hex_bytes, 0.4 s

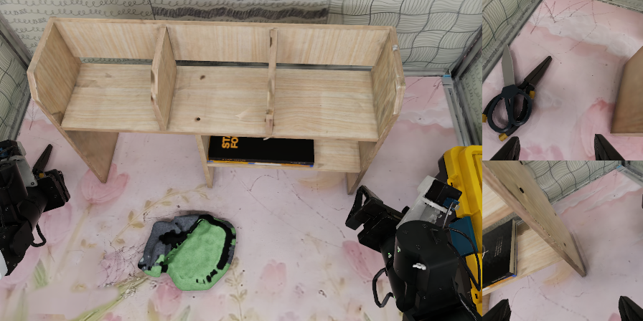R 233 618 236, 6 46 88, 87 41 -28, 91. L -421 710 327, -23 64 73, 95 -3 33, 61. Camera 819, -2 89 46, 100 2 0

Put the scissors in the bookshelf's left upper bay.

80080080080080080000096362291191B6B17277BC
